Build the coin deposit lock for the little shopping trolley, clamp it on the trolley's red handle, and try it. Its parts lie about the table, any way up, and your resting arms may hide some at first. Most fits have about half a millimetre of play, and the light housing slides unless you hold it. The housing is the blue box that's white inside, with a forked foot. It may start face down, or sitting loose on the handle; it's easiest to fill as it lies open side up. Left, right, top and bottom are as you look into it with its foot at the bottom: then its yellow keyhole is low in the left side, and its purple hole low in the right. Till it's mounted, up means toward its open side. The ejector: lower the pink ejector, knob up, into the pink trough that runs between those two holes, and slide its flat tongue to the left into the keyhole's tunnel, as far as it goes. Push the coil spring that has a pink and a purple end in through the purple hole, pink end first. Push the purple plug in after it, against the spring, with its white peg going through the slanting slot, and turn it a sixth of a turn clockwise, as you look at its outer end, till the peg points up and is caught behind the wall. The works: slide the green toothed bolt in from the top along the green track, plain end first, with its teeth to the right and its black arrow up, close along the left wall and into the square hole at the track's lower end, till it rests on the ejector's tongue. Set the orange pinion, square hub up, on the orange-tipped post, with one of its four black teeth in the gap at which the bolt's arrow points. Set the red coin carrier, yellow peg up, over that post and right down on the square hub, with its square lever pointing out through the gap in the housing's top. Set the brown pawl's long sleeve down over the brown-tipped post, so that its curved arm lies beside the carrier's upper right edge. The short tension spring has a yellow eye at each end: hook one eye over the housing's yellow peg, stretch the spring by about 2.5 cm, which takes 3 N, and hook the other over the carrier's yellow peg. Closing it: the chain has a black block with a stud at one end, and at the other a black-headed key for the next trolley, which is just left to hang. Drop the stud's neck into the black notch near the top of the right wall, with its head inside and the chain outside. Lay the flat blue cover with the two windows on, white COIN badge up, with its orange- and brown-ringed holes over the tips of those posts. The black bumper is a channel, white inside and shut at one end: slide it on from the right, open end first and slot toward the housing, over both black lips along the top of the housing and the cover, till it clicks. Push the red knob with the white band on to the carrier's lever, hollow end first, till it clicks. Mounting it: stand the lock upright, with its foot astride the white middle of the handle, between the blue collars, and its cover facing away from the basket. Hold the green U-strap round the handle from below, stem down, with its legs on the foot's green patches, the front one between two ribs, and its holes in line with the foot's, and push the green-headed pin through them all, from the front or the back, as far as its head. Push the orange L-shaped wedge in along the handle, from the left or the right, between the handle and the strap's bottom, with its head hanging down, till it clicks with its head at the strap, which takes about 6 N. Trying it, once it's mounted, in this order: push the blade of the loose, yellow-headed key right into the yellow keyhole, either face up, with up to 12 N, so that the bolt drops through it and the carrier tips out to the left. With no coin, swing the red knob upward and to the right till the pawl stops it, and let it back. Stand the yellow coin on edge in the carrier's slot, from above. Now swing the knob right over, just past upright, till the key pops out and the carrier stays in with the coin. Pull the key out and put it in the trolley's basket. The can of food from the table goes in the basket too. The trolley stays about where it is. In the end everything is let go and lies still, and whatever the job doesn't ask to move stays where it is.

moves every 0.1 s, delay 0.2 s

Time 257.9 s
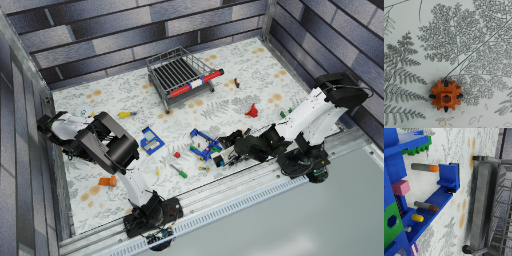C554 R523720396434545561470411534000 L404723379508597525595500469064

L500499499500500500470
L500499499500500500470
L500499499500500500484
hold
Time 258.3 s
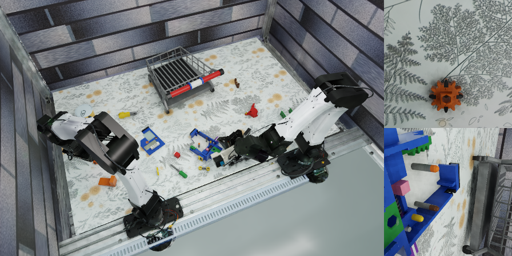C554 R523720396434545561470411534000 L404723379508596525595500469035

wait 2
L499509504501500501500
L497516506501500502500
L497518507
L497518508
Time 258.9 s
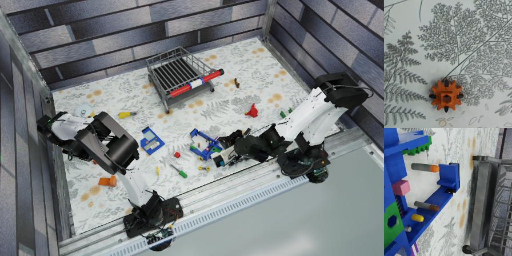C554 R523720396434545561470411534000 L404724379508596525595500470035

L497519508
L500520507
L501518506
L501516506
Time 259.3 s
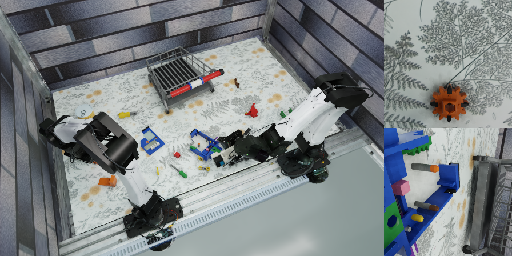C554 R523720396434545561470411534000 L404728379507596526595501470035

L502515505499500499500
L503516504
L504516504
L504514503498500498500
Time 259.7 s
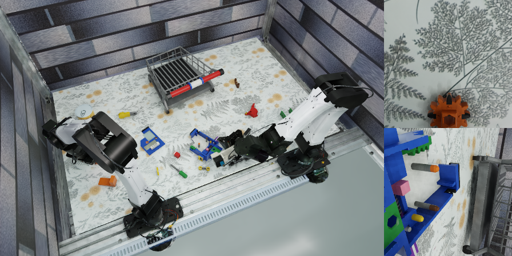C554 R523720396434545561470411534000 L404731380507596526595501470035

L503511504
L502509503
L501508503
L501507503
